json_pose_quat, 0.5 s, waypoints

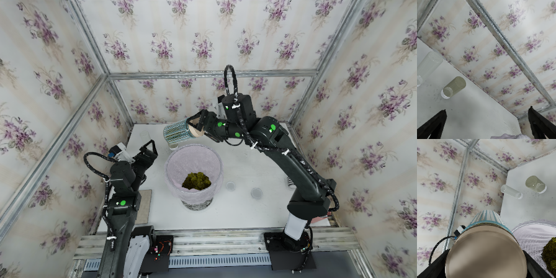R 288 81 454, 49 77 -41, 20 -56 -81, 75. L 296 298 318, 99 -7 -10, 3 -65 76, 92. Camera -127 53 878, 64 -2 -77, -2 -100 0
{"right": {"position": [0.288, 0.081, 0.454], "rotation": [0.470, -0.839, 0.034, -0.272], "gripper": 0.075}, "left": {"position": [0.296, 0.298, 0.318], "rotation": [0.303, 0.686, 0.285, 0.597], "gripper": 0.092}}

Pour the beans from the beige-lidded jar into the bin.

{"right": {"position": [0.262, 0.088, 0.490], "rotation": [0.517, -0.809, 0.040, -0.278], "gripper": 0.059}, "left": {"position": [0.291, 0.294, 0.321], "rotation": [0.317, 0.678, 0.294, 0.594], "gripper": 0.093}}
